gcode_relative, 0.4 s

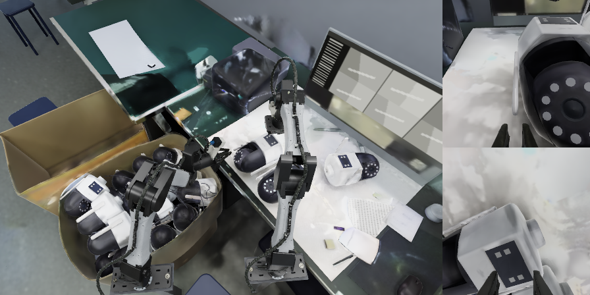R 466 -286 170, 20 4 -98, 4 -100 -3, 33. L 445 -101 79, 43 -88 -22, -90 -44 2, 14. Camera -126 -44 981, 55 -3 -83, -7 -100 -1

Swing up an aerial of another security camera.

T1 G91 G1 X0.6 Y1.1 Z-20.4 A0.3 B2.7 C0.4 S12.7
T2 G91 G1 X7.2 Y-8.2 Z-1.8 A0.0 B0.1 C-0.2 S15.0
